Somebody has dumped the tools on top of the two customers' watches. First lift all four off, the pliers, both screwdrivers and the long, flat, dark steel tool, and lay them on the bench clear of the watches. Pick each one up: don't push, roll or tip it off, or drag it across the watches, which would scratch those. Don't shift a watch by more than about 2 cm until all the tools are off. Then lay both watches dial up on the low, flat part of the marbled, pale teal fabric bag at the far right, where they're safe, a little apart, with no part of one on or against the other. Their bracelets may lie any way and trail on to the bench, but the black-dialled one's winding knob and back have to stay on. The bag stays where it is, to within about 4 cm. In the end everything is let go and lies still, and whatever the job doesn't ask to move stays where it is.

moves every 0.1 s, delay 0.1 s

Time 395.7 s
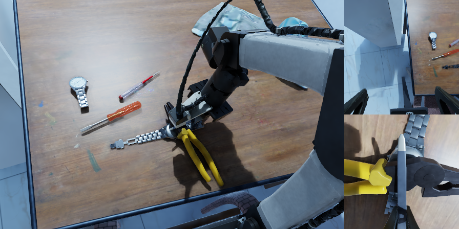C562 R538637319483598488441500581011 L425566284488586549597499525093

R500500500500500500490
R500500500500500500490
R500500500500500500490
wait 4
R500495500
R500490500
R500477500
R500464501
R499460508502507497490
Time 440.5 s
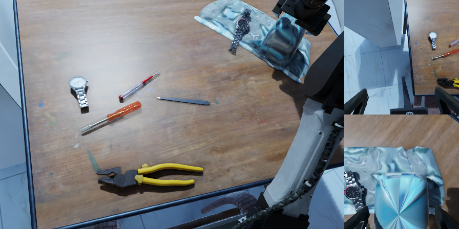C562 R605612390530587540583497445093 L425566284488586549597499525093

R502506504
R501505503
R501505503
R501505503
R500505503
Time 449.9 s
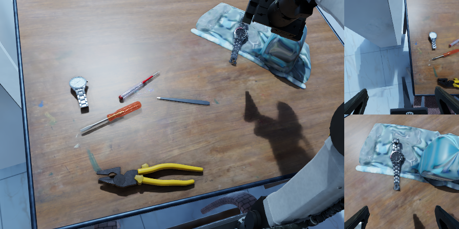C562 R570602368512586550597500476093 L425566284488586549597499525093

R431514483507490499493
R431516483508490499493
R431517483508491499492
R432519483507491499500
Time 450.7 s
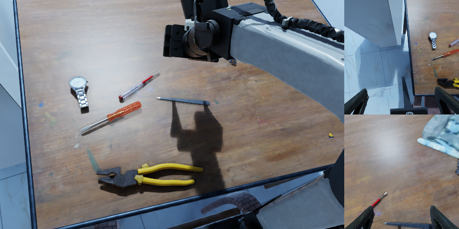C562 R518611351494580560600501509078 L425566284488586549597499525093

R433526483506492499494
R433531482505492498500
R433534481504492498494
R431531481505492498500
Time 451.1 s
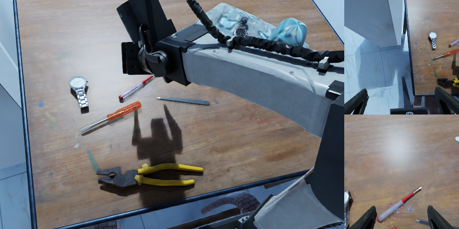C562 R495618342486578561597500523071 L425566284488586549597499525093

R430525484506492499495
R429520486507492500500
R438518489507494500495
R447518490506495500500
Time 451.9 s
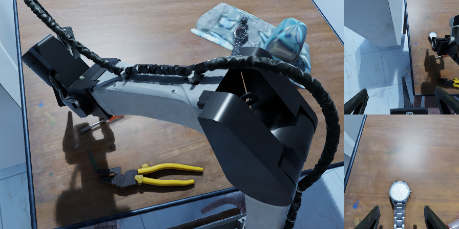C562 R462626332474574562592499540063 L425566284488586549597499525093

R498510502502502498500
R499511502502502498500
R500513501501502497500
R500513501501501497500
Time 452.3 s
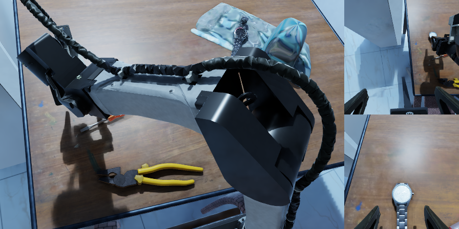C562 R461626333474573563592499539063 L425566284488586549597499525093

R500512500
R499506500
hold
hold
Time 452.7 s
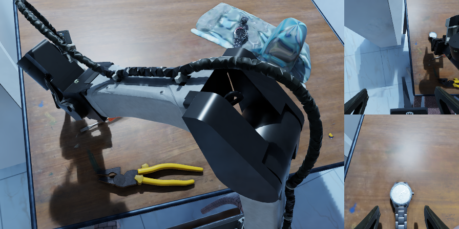C562 R461629333476573564592497539063 L425566284488586549597499525093

hold
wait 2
R499506503
R497512507
R496517510500499500500
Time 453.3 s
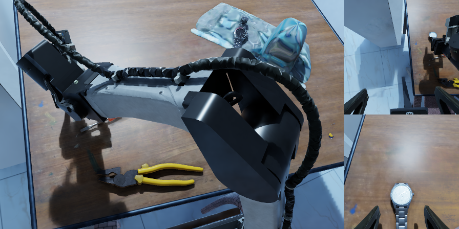C562 R461630333476573564592497538063 L425566284488586549597499525093

R496517511
R496513510
R496508509
R496505510
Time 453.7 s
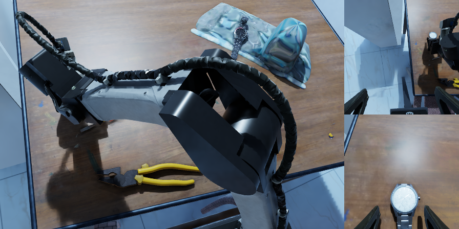C562 R459636334476573564592495539063 L425566284488586549597499525093

R498505509500498502500
R499506509
R500508508
R500509506
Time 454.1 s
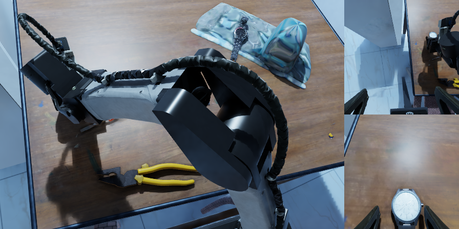C562 R458637336475572565592496540063 L425566284488586549597499525093

R501508504
R501505503
R501502503
R501502503
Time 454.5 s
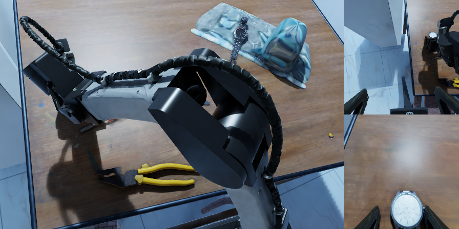C562 R458639336475572565592496540063 L425566284488586549597499525093

R502502503
R502502502
R501502501
R500502499
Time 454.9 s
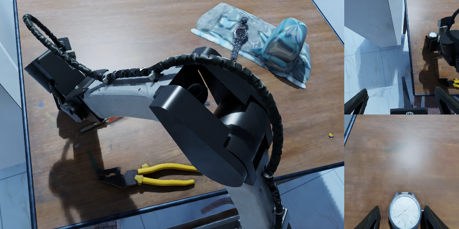C562 R458639337474572564591497540063 L425566284488586549597499525093

hold
hold
hold
R501501500500500499495
R501501500500500499495
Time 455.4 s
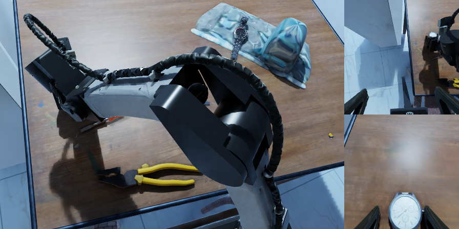C562 R458639337474573564591497541062 L425566284488586549597499525093

R501501500500500499490
R501501500500501500490
R500500500500501500490
R501500500500501500490
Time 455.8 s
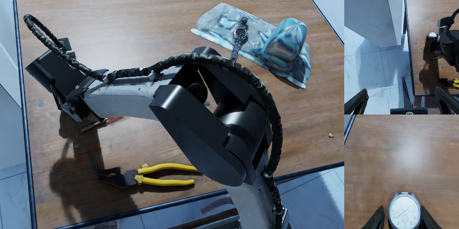C562 R458639337474573564591497541048 L425566284488586549597499525093

R500500500500500500490
R500499500500500500490
R500500500500500500490
R500500500500500500495
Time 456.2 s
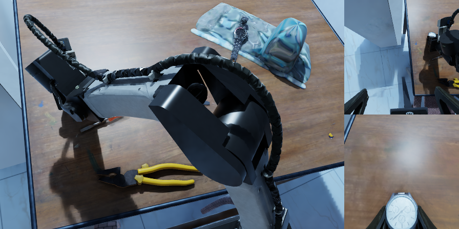C562 R458639337474573564591497541042 L425566284488586549597499525093

R500499500500500500495
R500500500500500500495
R500500500500500500505
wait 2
R500492500
R500484500
R500465500
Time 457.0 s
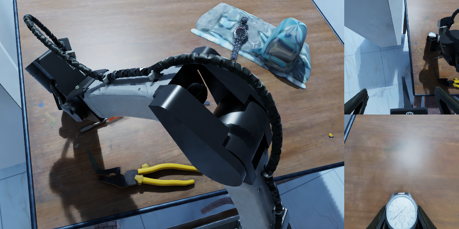C562 R458639337474573563591497541042 L425566284488586549597499525093

R500446500
R506432505501501502500
R512422510502503503500
R528429520503505504500
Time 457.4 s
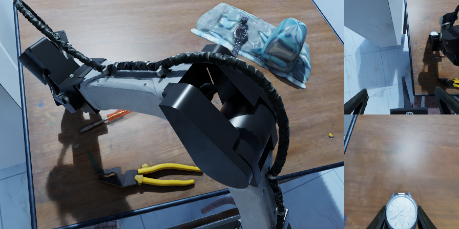C562 R459632337477575562591494541042 L425566284488586549597499525093

R542444528502507503500
R558463535502509502500
R567477538501510501500
R570485538501510501500
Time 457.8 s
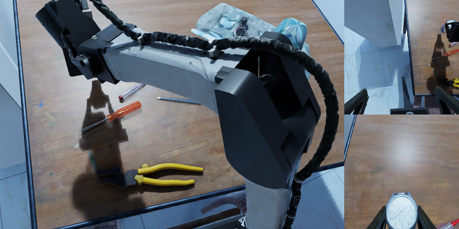C562 R475619349483574565595495530042 L425566284488586549597499525093

R567484539502509502500
R564479540504509504500
R561475542505508505500
R560473543506508505500
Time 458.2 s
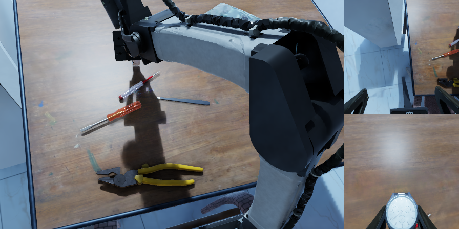C562 R499622362495577563599494516042 L425566284488586549597499525093

R559473544507508504500
R559473544507508504500
R558473546507507504500
R557474549507507503500
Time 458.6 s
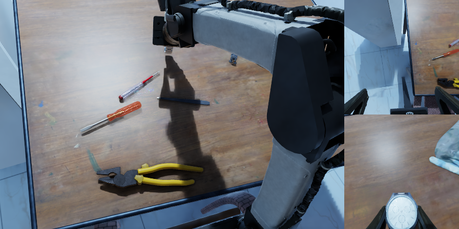C562 R519620374502577564600495504042 L425566284488586549597499525093

R558480550506508502500
R559489547504508501500
R560494544502508501500
R556496541502507501500
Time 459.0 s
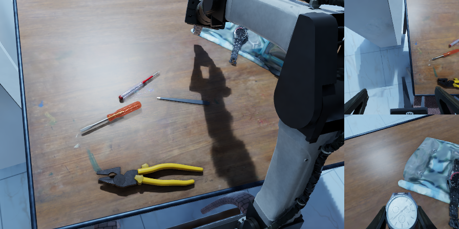C562 R540617390509574567600496491042 L425566284488586549597499525093

R551497540502506501500
R542500537502504501500
R535504535502503501500
R522510531
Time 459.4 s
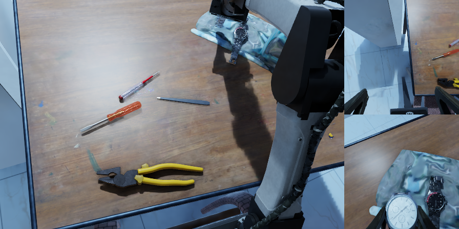C562 R558619403515574566598497481042 L425566284488586549597499525093

R512515528
R505516526
R503516526
R502513524
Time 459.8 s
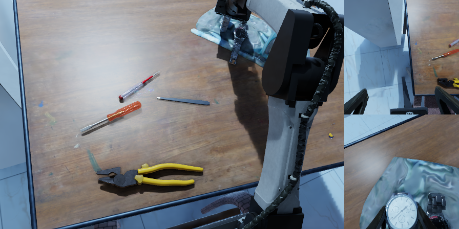C562 R563628413516574565598497479042 L425566284488586549597499525093

R503510522
R504507517
R503505514
R502501509
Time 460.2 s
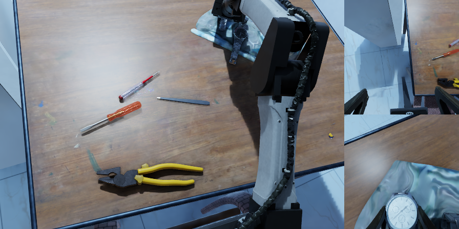C562 R564633418516574565598497480042 L425566284488586549597499525093

R501500507
R501499504
R501498504
R501498503501499500517
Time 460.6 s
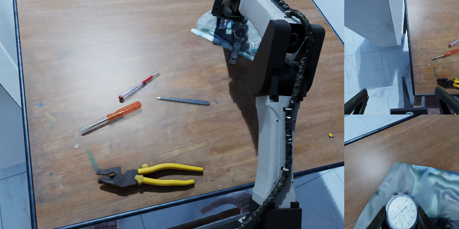C562 R564634419516574566598497480042 L425566284488586549597499525093

R501497503501499500517
R501498503501499500512
R501499502
hold
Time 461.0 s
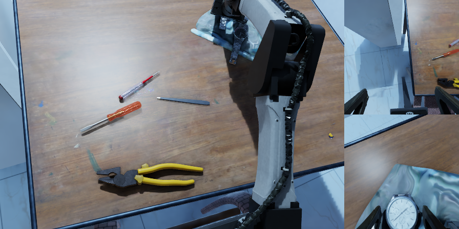C562 R564633420516573566598497480059 L425566284488586549597499525093

hold
hold
hold
R499498501
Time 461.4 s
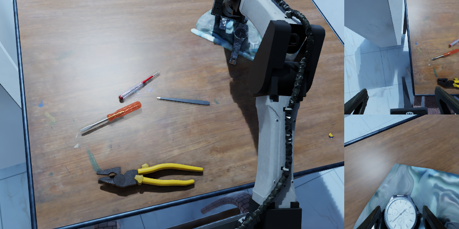C562 R565634420515573566598497480059 L425566284488586549597499525093

hold
R499495500
R499491498
R498480492
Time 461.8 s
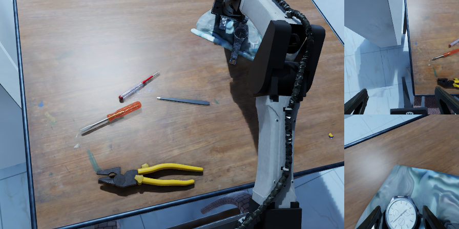C562 R565633420515573567598497481059 L425566284488586549597499525093

R497469486
R495458477
R492444469
R492439470504500500500
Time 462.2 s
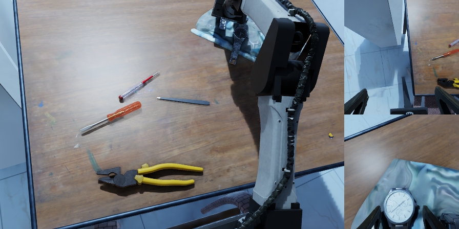C562 R565631414515576563598496481059 L425566284488586549597499525093

R493441475505501500500
R492456481504501500500
R492470485503501500500
R492483487
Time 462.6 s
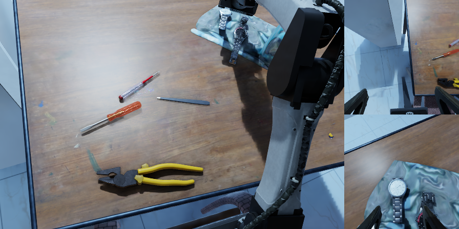C562 R564618409515574566598497481059 L425566284488586549597499525093

R494486490
R495482494
R495479495503501500500
R495479496503501500500
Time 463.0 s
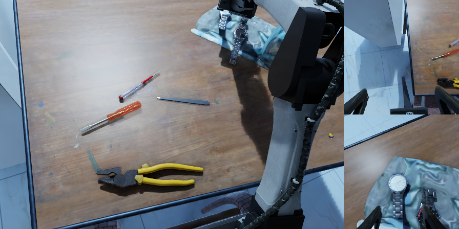C562 R564620408515575564598497481059 L425566284488586549597499525093

R495479495503501500500
R496481496503501500500
R497486497
R500495498
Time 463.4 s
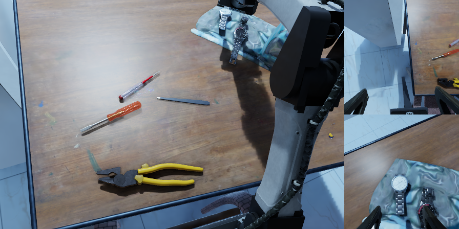C562 R563615407515573566598497481059 L425566284488586549597499525093

R501504499
R501508499
R501506500
R501505500
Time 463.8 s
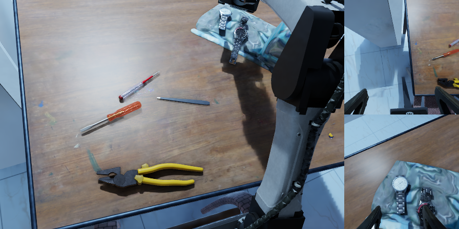C562 R563613407516573567598497480059 L425566284488586549597499525093

R501505500
R501505500
R501505500
R501505500
R501505500
R501505500
R500504500
R500504500
R500504500
R500504500
R500504500
R500504500
R500504500
R500503500
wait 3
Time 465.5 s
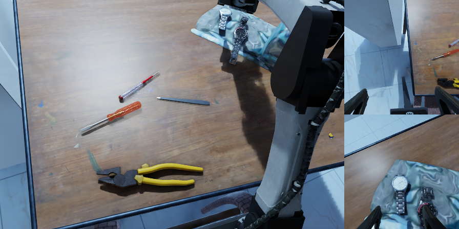C562 R563614407516573566598497480059 L425566284488586549597499525093

hold
hold
hold
hold
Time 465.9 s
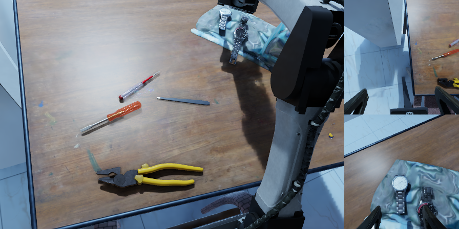C562 R563614407516573566598497480059 L425566284488586549597499525093

hold
hold
hold
hold
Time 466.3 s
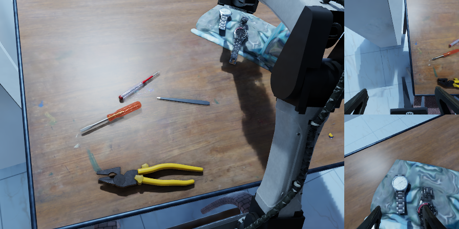C562 R563614407516573566598497480059 L425566284488586549597499525093

done
